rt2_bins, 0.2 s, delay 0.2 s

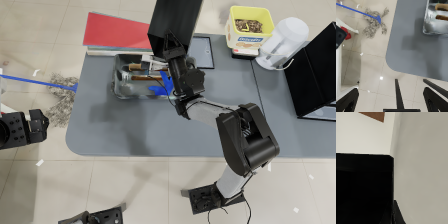R 514 -121 319, 91 12 41, -42 24 87, 3. L 269 279 318, 49 2 -87, 0 -100 -3, 94. Camera 75 13 724, 38 -17 -91, -21 -97 9

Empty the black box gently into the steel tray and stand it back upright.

0 128 128 128 128 128 128 255 128 128 128 128 128 128 0
